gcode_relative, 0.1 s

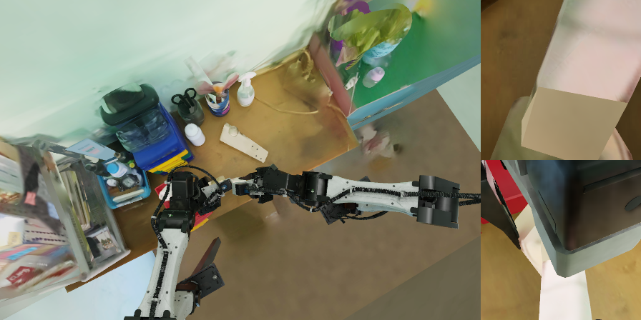R 225 -9 114, 43 65 -63, 89 -41 19, 29. L 257 80 68, 11 -54 -83, -99 2 -14, 55. Camera 189 23 928, 13 -7 -99, -48 -88 0

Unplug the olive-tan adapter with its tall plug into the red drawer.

T1 G91 G1 X-0.5 Y0.9 Z0.3 A0.0 B-0.1 C0.1 S56.2
T2 G91 G1 X-0.5 Y-1.2 Z0.3 A-0.3 B0.2 C0.0 S14.2
